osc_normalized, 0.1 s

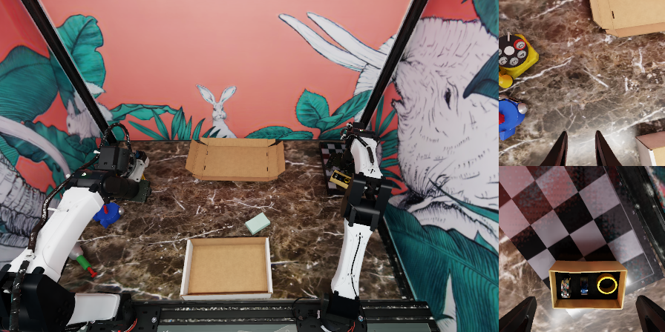R 483 -438 78, 15 -11 -98, -56 -83 1, 93. L 330 269 194, 49 -8 -87, -17 -98 0, 29. Camera -126 -58 870, 64 -1 -77, -1 -100 0

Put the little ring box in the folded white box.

[0.003, 0.000, -0.020, 0.000, 0.000, 0.000, -0.95, 0.000, 0.000, 0.000, 0.000, 0.000, 0.000, 0.38]
